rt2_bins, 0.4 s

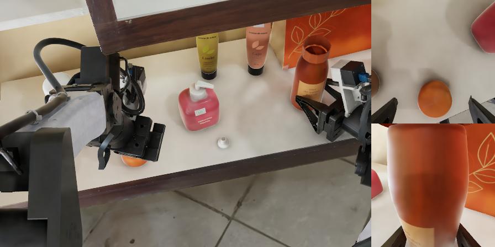R 384 -270 38, 88 46 -11, 46 -89 -2, 57. L 364 76 44, 33 -18 -93, -48 -88 0, 91. Camera -114 33 759, 56 -7 -82, -22 -97 -7

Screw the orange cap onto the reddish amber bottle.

0 128 128 128 128 128 128 208 129 127 119 128 128 128 0
